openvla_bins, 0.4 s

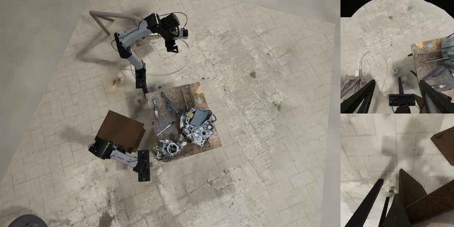R -380 321 1501, -1 30 95, -32 -90 28, 0. L 38 -431 1186, 49 20 85, 5 96 -26, 92. Camera 1798, 0 -25 -97

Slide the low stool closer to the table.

147 106 133 127 137 161 0 128 128 128 128 128 128 255
